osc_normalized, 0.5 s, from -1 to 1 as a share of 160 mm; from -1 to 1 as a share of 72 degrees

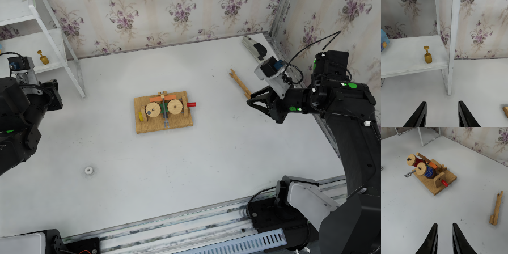R 247 -258 209, 60 60 -53, 70 -71 -1, 20. L 425 283 202, 96 -5 -29, -5 -100 1, 40. Camera -115 -8 712, 52 -12 -84, -21 -98 0

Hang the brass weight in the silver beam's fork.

[0.000, 0.000, 0.000, 0.000, 0.000, 0.000, 0.60, 0.429, 0.246, -0.102, 0.000, 0.003, -0.016, 0.14]
